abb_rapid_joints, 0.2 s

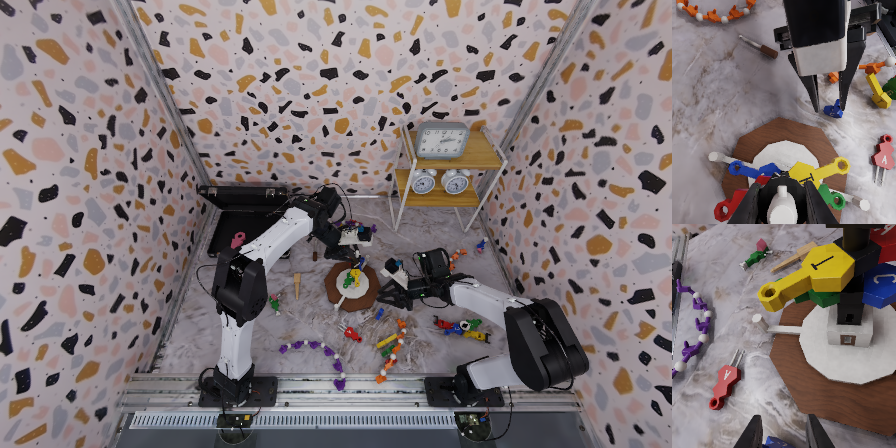R joints 16 84 37 -14 -52 -32, 241 -95 91, 7 83 -55, 91 -27 -30, 25. L joints -31 116 105 -64 41 68, 322 -11 180, -16 -68 -71, -97 24 -1, 28. Camera -129 62 879, 64 -2 -77, 0 -100 2
T_ROB_R: MoveAbsJ [16.3,83.6,37.4,-13.8,-51.9,-31.6], vmax, fine, tool0;
T_ROB_R: g_MoveTo 25.2;
T_ROB_L: MoveAbsJ [-30.6,115.9,104.6,-63.5,41.4,68.5], vmax, fine, tool0;
T_ROB_L: g_MoveTo 27.9;

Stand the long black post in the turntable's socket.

T_ROB_R: g_MoveTo 26.1;
T_ROB_L: MoveAbsJ [-30.5,115.8,103.0,-62.0,40.5,68.2], vmax, fine, tool0;
T_ROB_L: g_MoveTo 0.0;
